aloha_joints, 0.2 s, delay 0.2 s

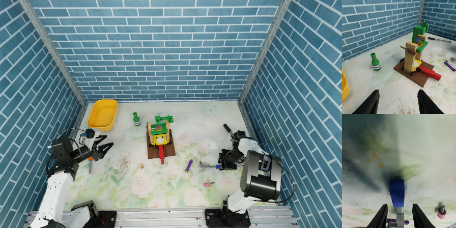R joints -15 92 50 -52 -18 75, 239 -320 32, 1 31 -95, -100 3 0, 36. L joints 17 54 35 -11 58 27, 287 244 226, 68 -68 -27, -71 -71 1, 55. Camera -126 -45 914, 64 -1 -77, -2 -100 0
[0.302, 0.950, 0.603, -0.197, 1.018, 0.467, 0.60, -0.270, 1.603, 0.874, -0.912, -0.309, 1.312, 0.40]

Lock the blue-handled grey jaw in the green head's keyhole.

[0.302, 0.950, 0.603, -0.197, 1.018, 0.467, 0.61, -0.254, 1.620, 0.837, -0.833, -0.313, 1.329, 0.40]
